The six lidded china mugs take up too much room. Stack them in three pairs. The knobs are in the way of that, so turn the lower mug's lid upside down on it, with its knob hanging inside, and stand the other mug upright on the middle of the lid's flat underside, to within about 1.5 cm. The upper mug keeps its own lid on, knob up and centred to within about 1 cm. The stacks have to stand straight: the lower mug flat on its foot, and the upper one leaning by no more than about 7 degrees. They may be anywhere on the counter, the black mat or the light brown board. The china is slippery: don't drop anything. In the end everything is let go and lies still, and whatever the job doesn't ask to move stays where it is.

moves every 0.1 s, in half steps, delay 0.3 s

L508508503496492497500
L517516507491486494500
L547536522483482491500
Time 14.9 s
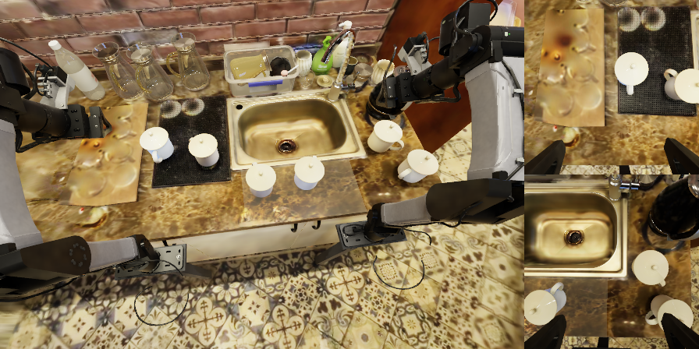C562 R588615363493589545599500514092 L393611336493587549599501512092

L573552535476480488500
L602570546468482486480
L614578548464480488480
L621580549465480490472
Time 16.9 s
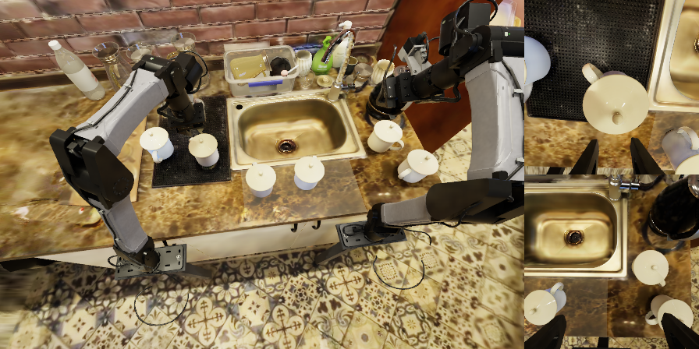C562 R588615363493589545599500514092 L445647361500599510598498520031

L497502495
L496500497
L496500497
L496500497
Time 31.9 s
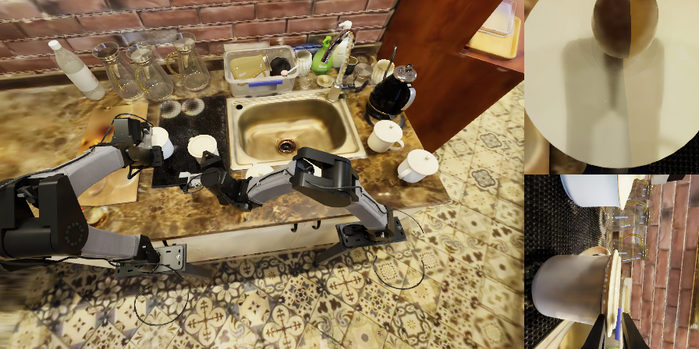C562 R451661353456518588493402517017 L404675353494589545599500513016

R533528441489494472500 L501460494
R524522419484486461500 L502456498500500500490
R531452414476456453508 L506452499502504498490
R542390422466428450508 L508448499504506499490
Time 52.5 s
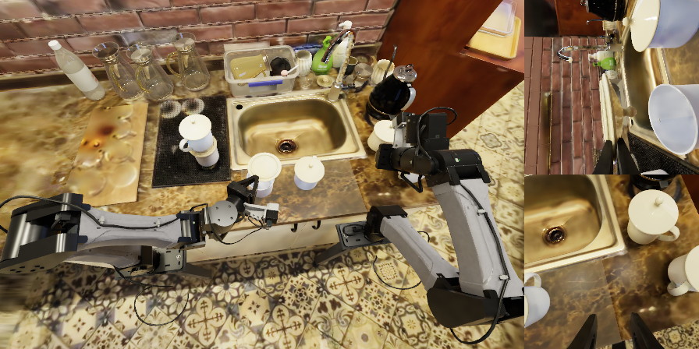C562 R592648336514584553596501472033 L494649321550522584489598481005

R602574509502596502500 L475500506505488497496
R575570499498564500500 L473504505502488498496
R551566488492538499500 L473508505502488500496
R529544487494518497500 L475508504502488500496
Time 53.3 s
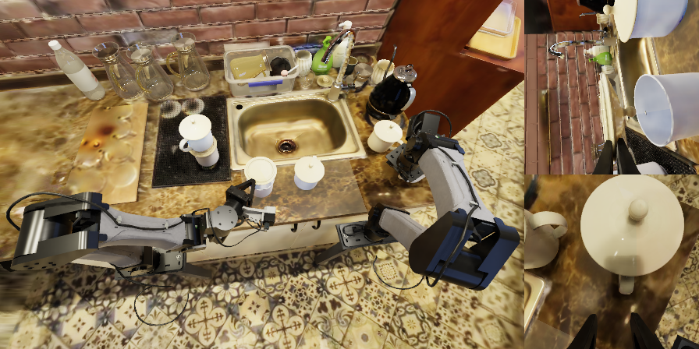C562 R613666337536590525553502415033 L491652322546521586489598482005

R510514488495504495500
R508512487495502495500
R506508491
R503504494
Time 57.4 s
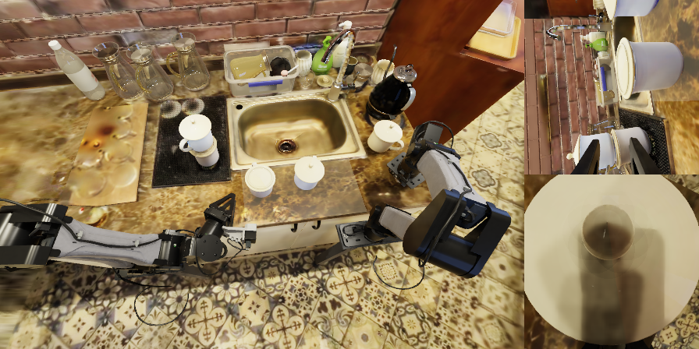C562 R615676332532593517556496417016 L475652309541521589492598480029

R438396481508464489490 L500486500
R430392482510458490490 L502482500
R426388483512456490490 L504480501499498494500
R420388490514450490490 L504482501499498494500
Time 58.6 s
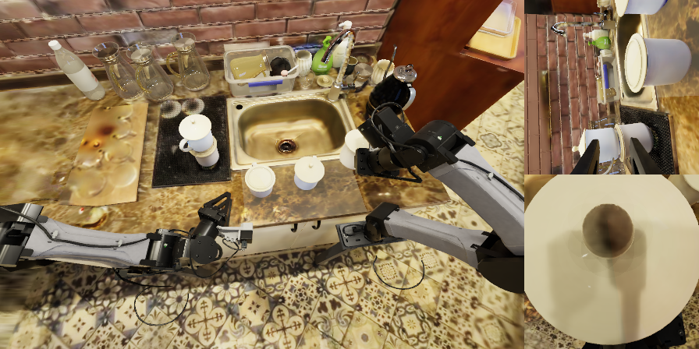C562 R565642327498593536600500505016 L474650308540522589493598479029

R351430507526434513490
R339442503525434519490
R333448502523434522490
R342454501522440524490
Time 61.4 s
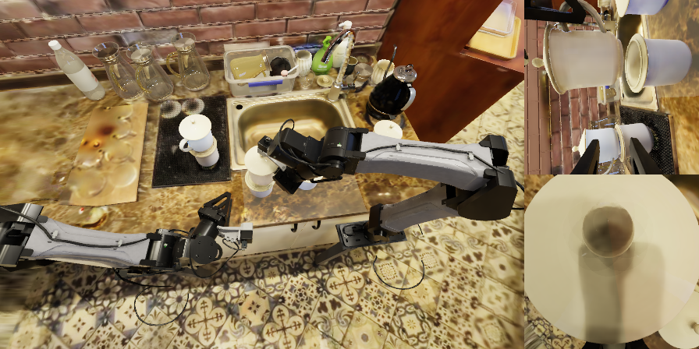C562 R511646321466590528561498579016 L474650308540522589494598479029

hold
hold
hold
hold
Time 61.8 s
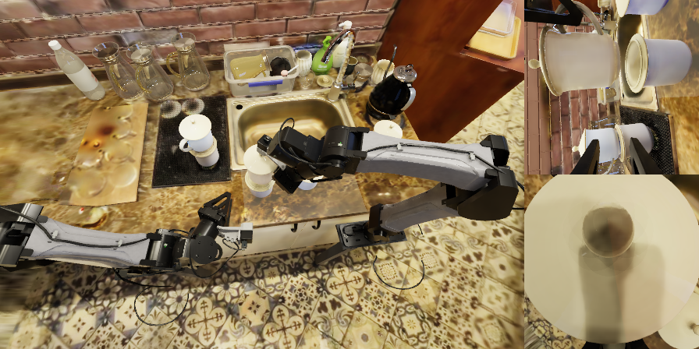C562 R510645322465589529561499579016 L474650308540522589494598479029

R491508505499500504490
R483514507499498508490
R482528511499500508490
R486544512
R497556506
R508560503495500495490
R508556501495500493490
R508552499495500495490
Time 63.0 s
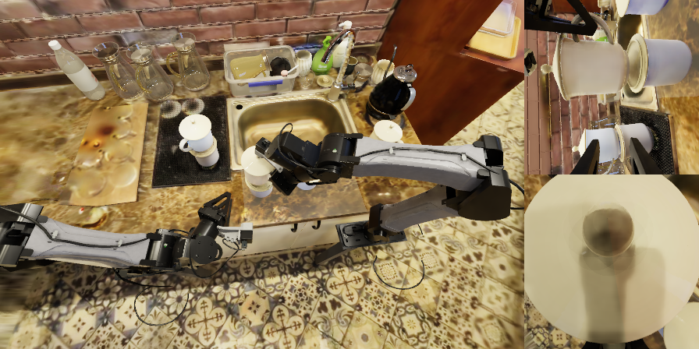C562 R508650322462587530561500579016 L474650308540522589494598479029

R510534500495500493490
R510534500495500493490
R510534500495500493490
R510532500495500493490
R504522499495498495504
R498512498
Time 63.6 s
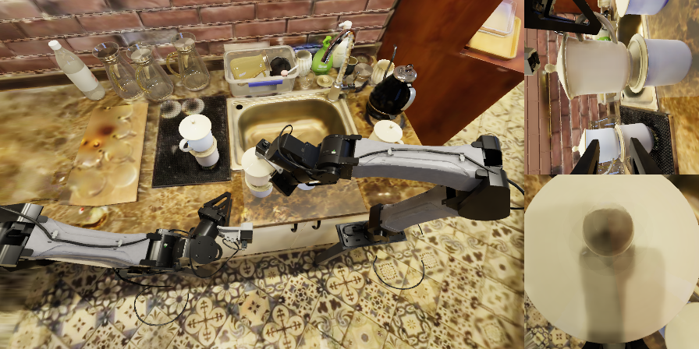C562 R508652322463588530561499579016 L474650308540522589494598479029

R497508495496498499514
R501508494
R505510493495498495516
R514516490493498491507
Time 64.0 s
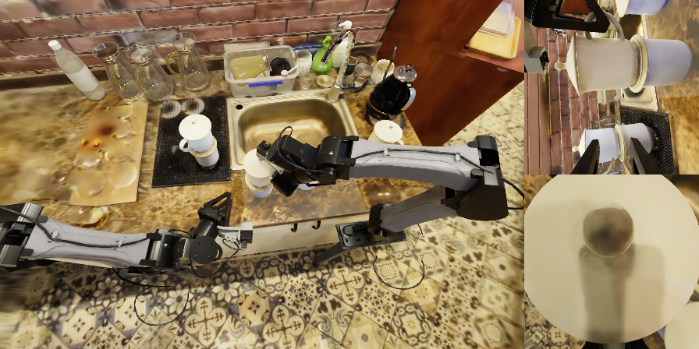C562 R508653323463588530561500579019 L474650308540522589493598479029

R516516491493498491500
R517514493495500491500
R517514495496500489500
R517514495497500491500
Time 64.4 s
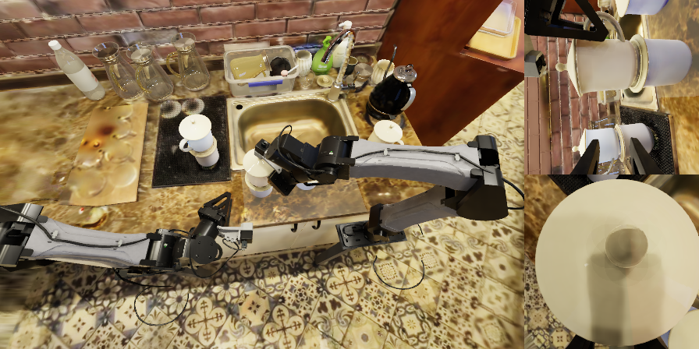C562 R507653323460587529561501579035 L474649308540522589493598479029

R513510496497500493500
R509504497
R504502499
hold
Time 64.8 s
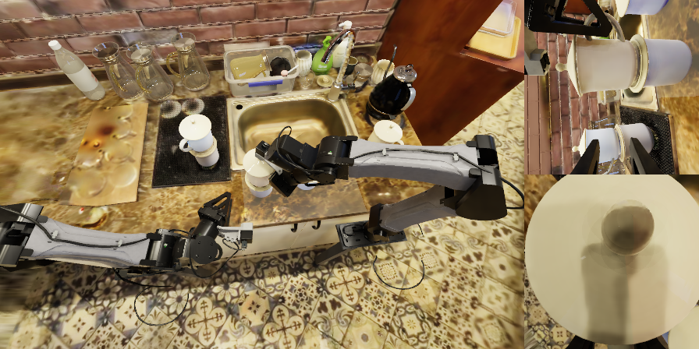C562 R508654323463589528561501579035 L474649308540522589493598479029

hold
hold
hold
R517492493499502494500 L510490502490494476500
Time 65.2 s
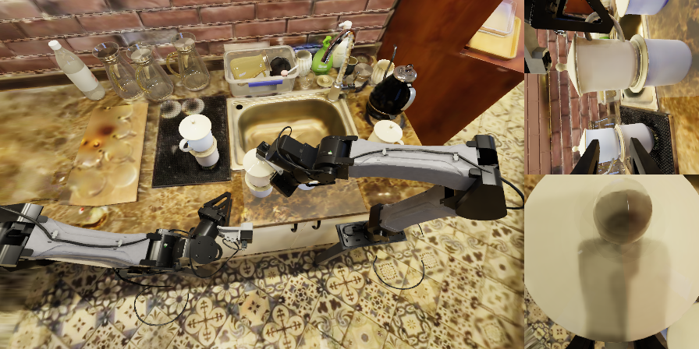C562 R509655323464589527561500579035 L474649308540522589493598479029

R535484486498502489500 L520478503482488450500
R542458479497504491500 L542462505470480416500
R539426476 L558450508460472390500
R539406497504516511500 L571442512455468371500
R546402516509528520500 L577436515453466360500
R572442553513550520500 L578440519454466356500
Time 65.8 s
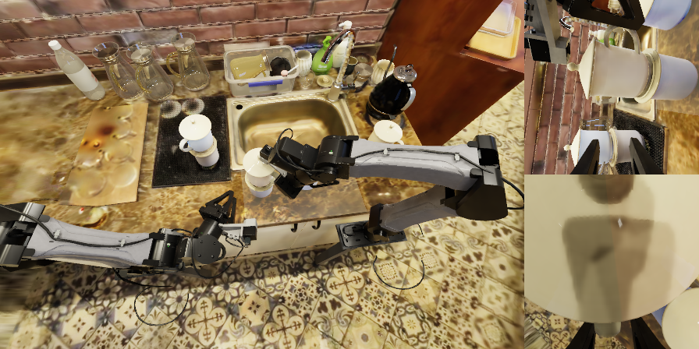C562 R515654321472593525561498579035 L480645308541519589522593470029

R590474589517568519500 L577442521454468356500
R596510600516572513495 L576446529455468358500
R587532594517566509495 L575452533459470363500
R555532568513546506500 L571462535464472376500
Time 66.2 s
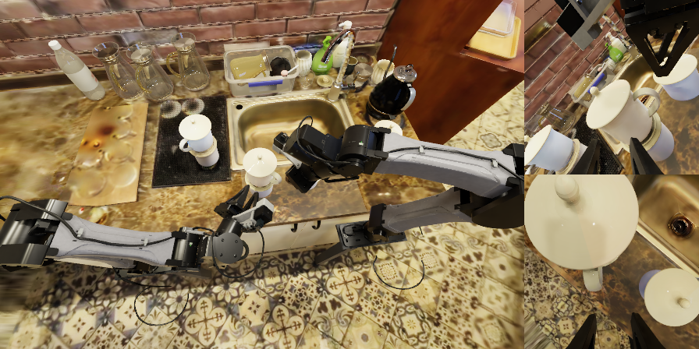C562 R524645325468589532574502568035 L495636309539513591576551460029

R536526549513532504500 L567470534470476391500
R513504533513518506500 L550482529478482425500
R502488525515512509500 L536492525487488455500
R496478524515510509500 L517506519494492479500
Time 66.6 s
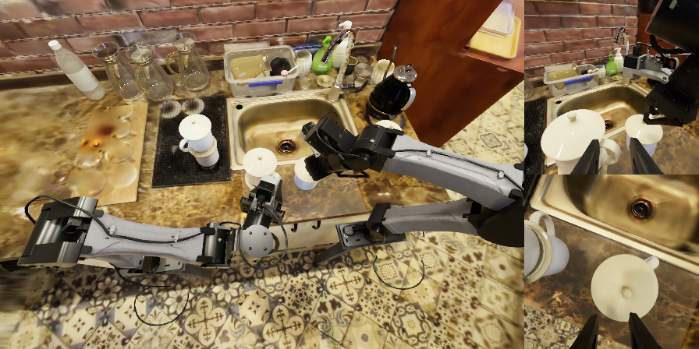C562 R538654334481590539588499547031 L509628311534507594594488467029

R494478521515510509500 L505516517497494493500
R497480520513510508500 L499520516
R497480520513510506500 L499518516
R497482516511508506500 L500520514
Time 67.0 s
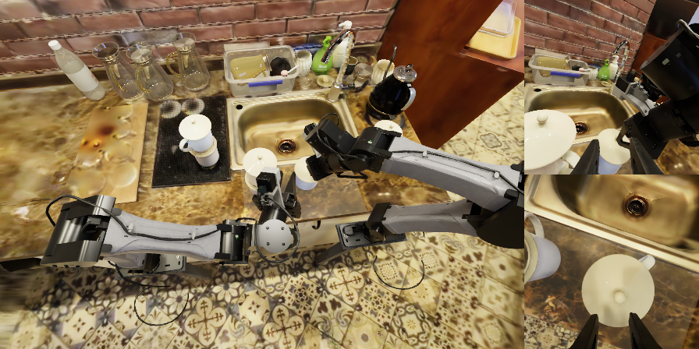C562 R538655335481590539589499545031 L514625312532505595590469471029

R498486510508504503500 L500520514
R497490506506502503500 L500516512
R498494502 L499510508
L500504502
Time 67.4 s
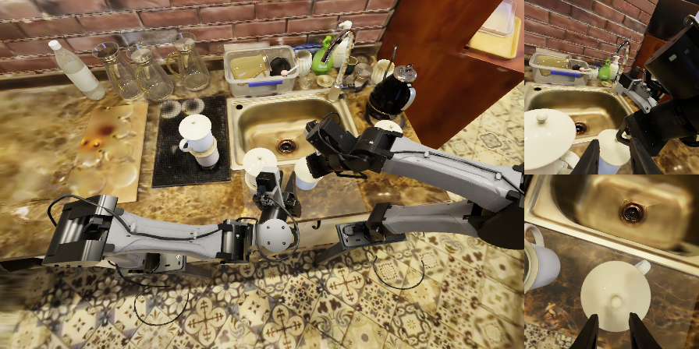C562 R538653337481588544591499542031 L514626314531505595591468473029

hold
hold
hold
hold
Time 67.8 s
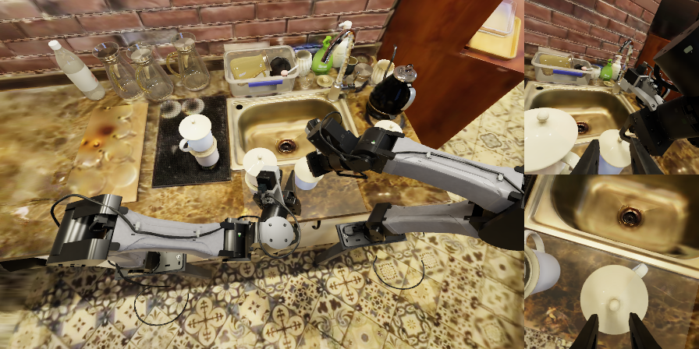C562 R538653338481587546591499541031 L514626314530505595591468474029

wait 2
R491510507501498504500
R483518513503498507500
R483534515503496505500
R487544514
R494548511498498500500
R499550508496498497500
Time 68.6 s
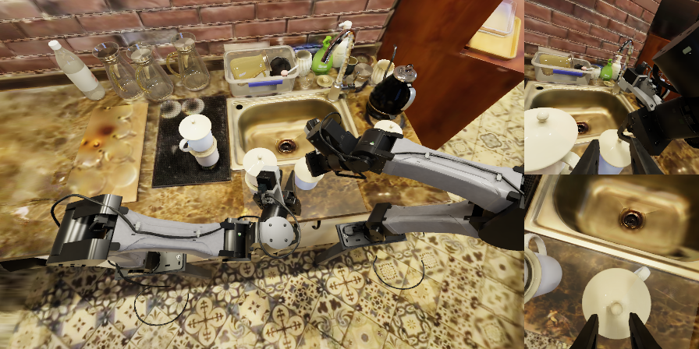C562 R537654339478585547591500541031 L514627314530506595591468474029

R500540502495496495500
R502532498493496493500
R500522498493496495500
R500520498495496495500
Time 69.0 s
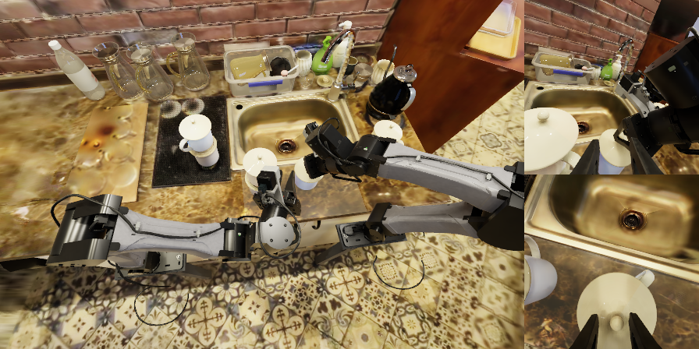C562 R537659340479585548592500540031 L514627314530506595591469474029

R500518498495496495491
R500518498495496495491
R501518496495496495488
R501518496495496495492
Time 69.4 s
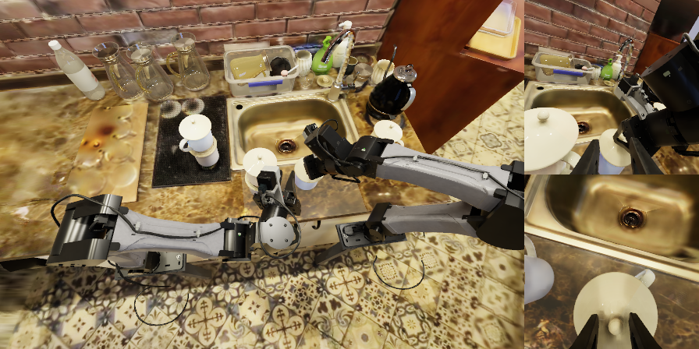C562 R537660340479585548592500540027 L514627314530506595591469474029

R501516496494496497490
R501512496494498499494
R499508496496498499487
R499508496496498499487
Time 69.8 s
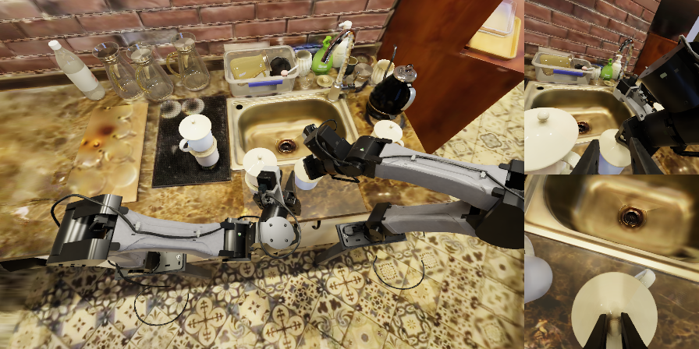C562 R537661340480586547591499541013 L514627314530506595591469474029

R503496484490498498488
R507486473484498497490
R493448468476504524490 L508500503495496481500
R479410466467510551490 L515500507490492464500
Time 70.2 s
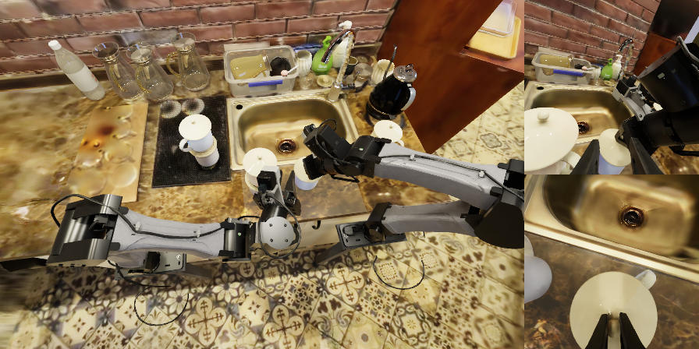C562 R537661340480586547591499541012 L514627314530506595591469474029

R473366481465522585490 L539502511486488439500
R467326492467530610490 L552506515483484424500
R477326502473532609490 L565508521485484424500
R485338504477528598490 L568506528486484427500
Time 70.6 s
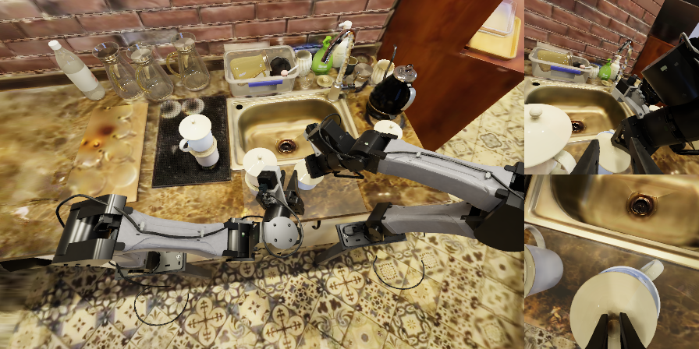C562 R536656337468588536592519536012 L517627315529505596587456477029

R495376507490520569490 L545504536492486452500
R500398512502516549490 L523502543496490475500
R495418507509508532490 L500500533499494492500
R491428505512504524490 L496498522501496496500
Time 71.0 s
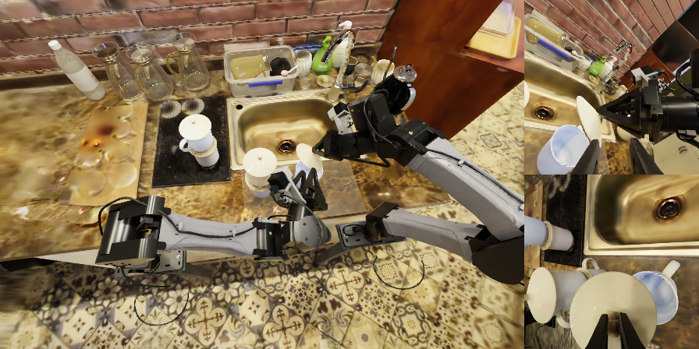C562 R537638341441572536580560511012 L531629317524504597569429485029

R487434504513500520490 L498500510
R489434506515500519490 L501500506
R489436506515500517490 L501500506
R489436506516500515490 L501498506
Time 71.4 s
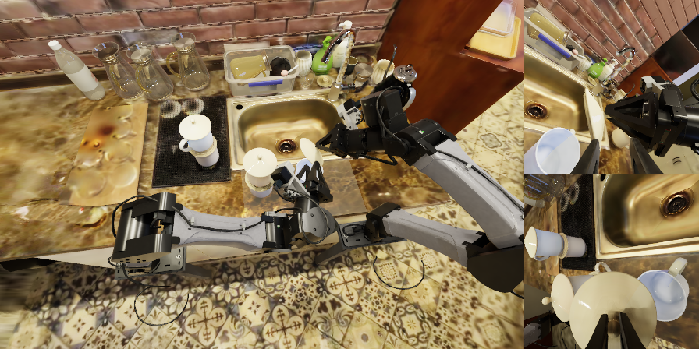C562 R538636341438569536576565506012 L531629321522504598568427488029

R489442506514500515490 L499498506
R491460505510500510490 L499498506
R496484501505500505490
hold
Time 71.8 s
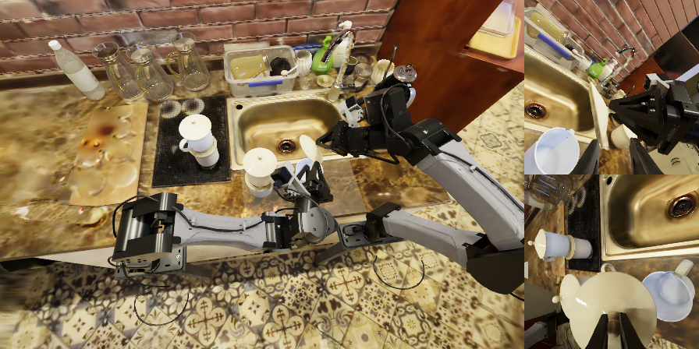C562 R537630341434564539572569509012 L531629321521503598567426488029

hold
hold
hold
hold
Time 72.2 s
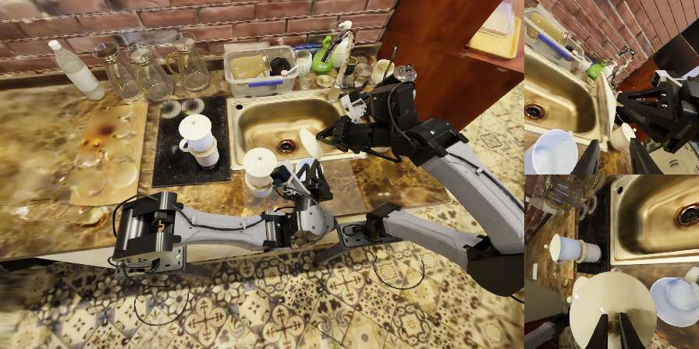C562 R536628342433562541570570510012 L531628321521503598566426488029

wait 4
L502516511495498505500
L504528521490496510500
L509522530492496509500
L513512533493498505500
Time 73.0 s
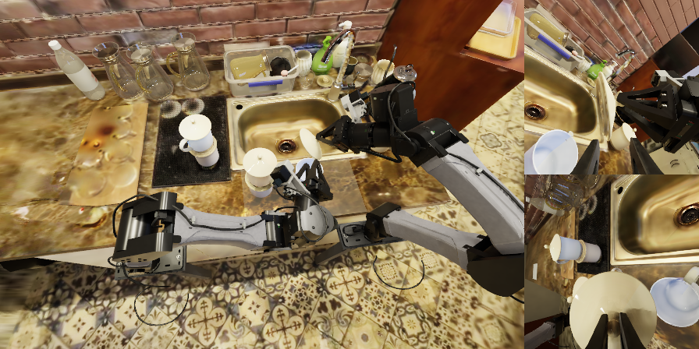C562 R536628342433562541570570510012 L531628322521503598567426488029

L511506530
L510502526498500500500
L507500515
L505502507
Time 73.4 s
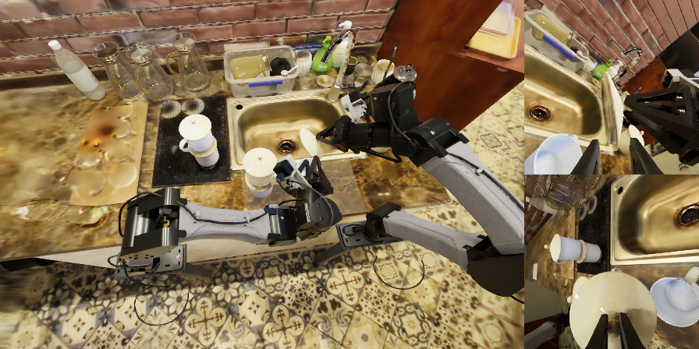C562 R536628342433561541570570510012 L532631327518506598569428492029

L506496501
L506492499
L504492499498502498493
L504492499498502498493
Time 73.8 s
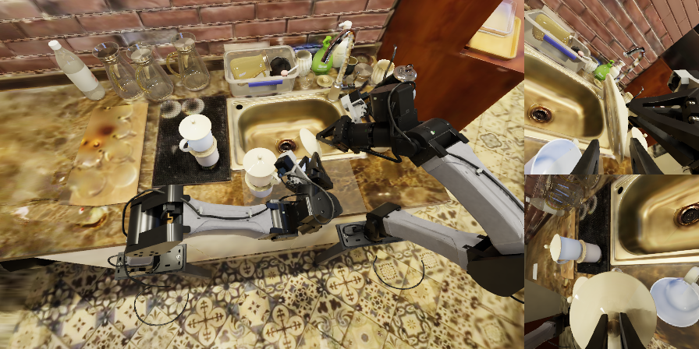C562 R536628342433561541570570510012 L532632329517507598570429493029

L504494499498502498489
L502498498498500498493
L500500500500500500490
L498500500500500500493
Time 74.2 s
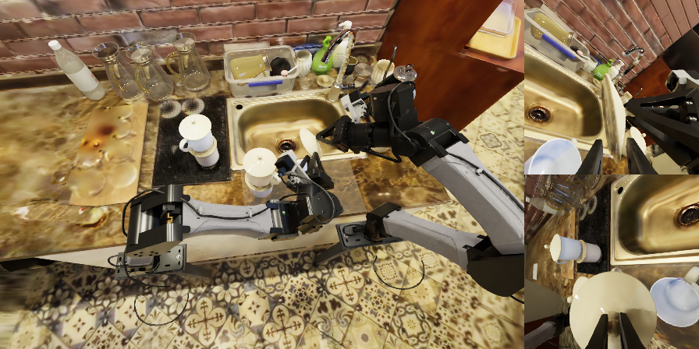C562 R536628342433562541570570510012 L532631329518507598569428492020

L498500500500500500493
hold
L498500500500500500493
L498500500500500498495
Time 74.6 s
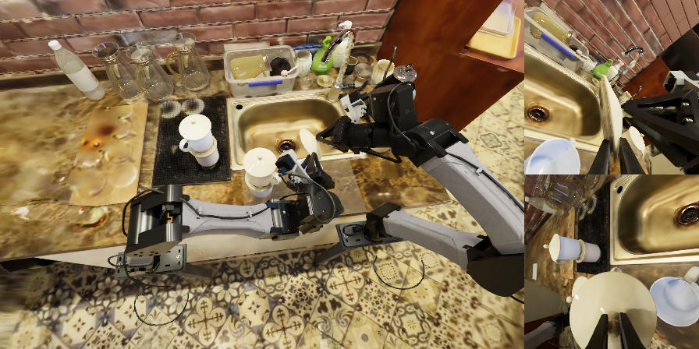C562 R536628342433562541571570510012 L533631329518507598569428492007

L498500500
hold
hold
hold
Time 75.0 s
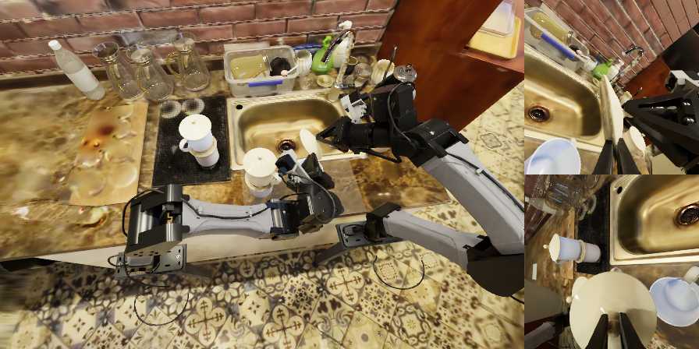C562 R536628342433562541571570510012 L533631329518507598569428492005

R500500500500500500514
hold
R500500500500500500516
R500502498498500500505
R512502480493492495500 L500494500
R523500461489484492500 L500494500
R545488451496474487500 L494502497504498523496
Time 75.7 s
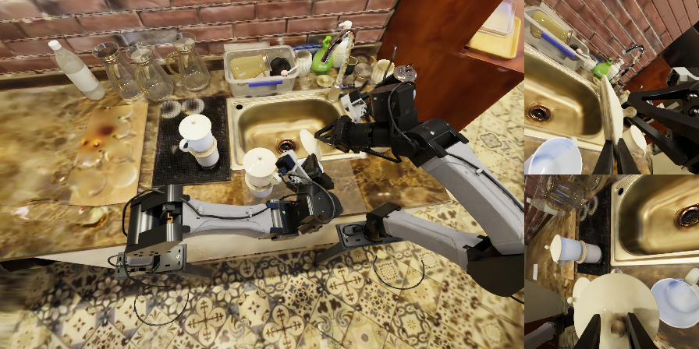C562 R536628342433561542570570510029 L533632329519507598570429492005

R562468448505466483500 L487510492506498550496
R593478469519458471500 L482524485511498587496
R612502487526450458500 L478534476514498618496
R629540508523448449500 L476540472518500641496
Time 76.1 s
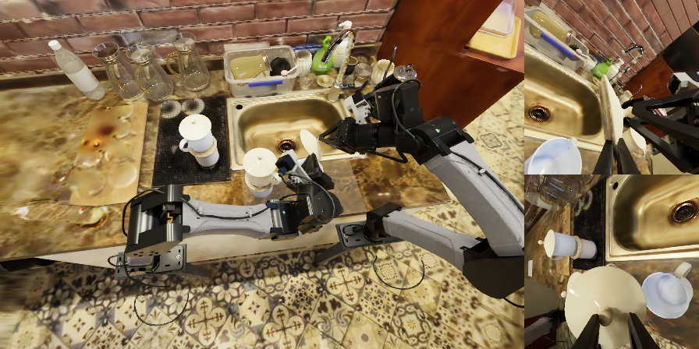C562 R543627341435565539573567513029 L533632329519507598573432491005

R629560518520444445500 L482542462522504656496
R630568522515442448500 L489544458523510660496
R630562524516440452500 L495544461523512662496
R631558527518438454500 L503542468525518661496
